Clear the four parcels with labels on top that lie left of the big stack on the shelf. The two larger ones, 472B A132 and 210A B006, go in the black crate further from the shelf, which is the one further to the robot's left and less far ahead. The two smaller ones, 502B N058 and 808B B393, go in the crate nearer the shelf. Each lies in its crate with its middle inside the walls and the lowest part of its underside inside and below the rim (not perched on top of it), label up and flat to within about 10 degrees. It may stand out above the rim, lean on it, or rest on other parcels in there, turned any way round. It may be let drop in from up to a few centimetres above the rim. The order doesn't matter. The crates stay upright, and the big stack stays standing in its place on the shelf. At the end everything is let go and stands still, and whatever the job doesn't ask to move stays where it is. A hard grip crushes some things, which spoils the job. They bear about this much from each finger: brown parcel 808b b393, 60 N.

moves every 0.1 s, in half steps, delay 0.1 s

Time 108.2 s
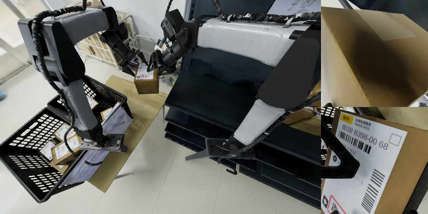C562 R485596347437577506576560524064 L473596350561573471578450538083

R319500504514508523500 L407524475508514488500
R318498506516510528494 L410538474504516489500
R319494508518512531494 L408548471499518489500
R317488510520514538495 L412550468499520489504
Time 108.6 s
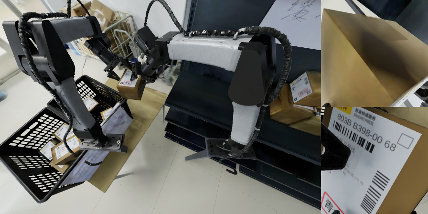C562 R465607343439579506579559519059 L452604350559576473580450534083

R314480511522516543500 L414554467497520491500
R316478513522520545500 L410558459494522492500
R318474518523524547500 L408556459494524492500
R321472522524526551494 L403552461496528492500
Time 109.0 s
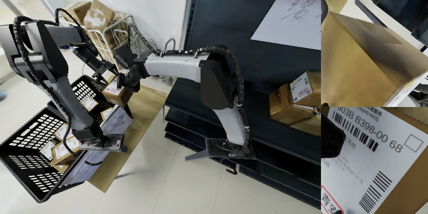C562 R446616339438578509578561515058 L435612349556578473582450528087

R328470521523528553494 L402546465498530493500
R333470523524532558493 L402546459496532492500
R338470522523534562500 L399544454494536492500
R356470524523536562494 L406542445492538491500
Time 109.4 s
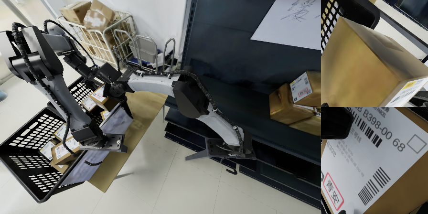C562 R421626334430569516571570509049 L412623348551582473586451515087

R372470527521538561500 L414540440488538490500
R400466532522538557495 L434528442488536490500
R419460537521538553500 L448520444488534490500
R453436548520532544500 L481502446483526488500
